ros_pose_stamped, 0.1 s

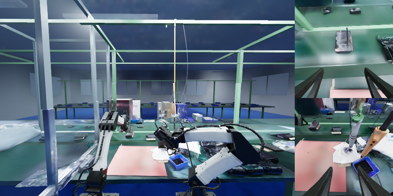R 214 -123 200, 88 0 -47, 0 -100 0, 56. L 568 226 128, 73 -3 -68, -5 -100 -1, 93. Camera -417 4 562, 100 -1 -6, -1 -100 0
right_pose: {position: {x: 0.2141, y: -0.1234, z: 0.2003}, orientation: {x: 0.858, y: 0.000, z: 0.514, w: 0.001}}
right_gripper: {position: 0.0556}
left_pose: {position: {x: 0.5677, y: 0.2262, z: 0.1284}, orientation: {x: 0.917, y: -0.025, z: 0.398, w: 0.008}}
left_gripper: {position: 0.0933}

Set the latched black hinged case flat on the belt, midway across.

finished: true
